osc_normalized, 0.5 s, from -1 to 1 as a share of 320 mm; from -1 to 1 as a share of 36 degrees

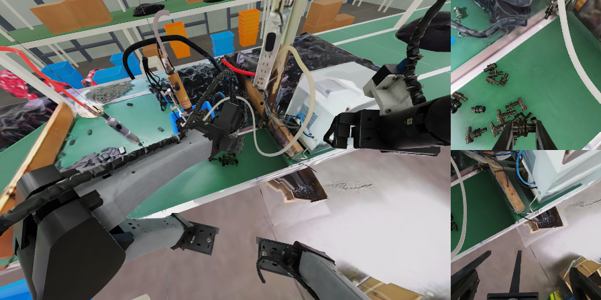R 270 -224 302, 46 -1 -89, 1 -100 2, 93. L 350 60 117, 54 -9 -84, -16 -99 0, 24. Camera 56 1 550, 50 17 -85, 19 -98 -8

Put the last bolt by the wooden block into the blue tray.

[0.000, 0.000, 0.000, 0.000, 0.000, 0.000, -1.00, -0.146, 0.421, 0.013, -0.015, -0.176, 0.072, 1.00]
